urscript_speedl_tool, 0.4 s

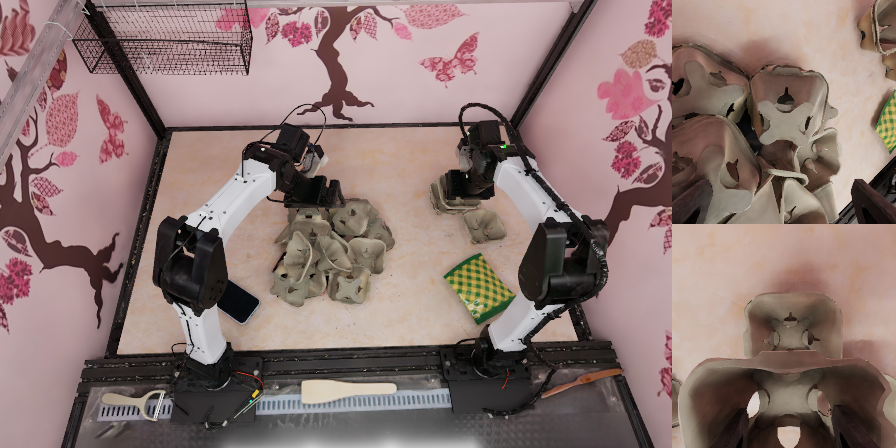R 317 788 534, -3 95 32, 100 2 3, 54. L -25 764 487, 52 84 13, 83 -47 -30, 92. Camera 917, 0 87 49, 100 0 0

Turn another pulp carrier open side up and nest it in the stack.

speedl(in_tool([0.001, -0.001, -0.001, 0.00, 0.00, -0.01]), a=5) # right
rq_move(73) # right
speedl(in_tool([0.000, 0.000, 0.001, 0.01, -0.01, 0.00]), a=5) # left
rq_move(0) # left
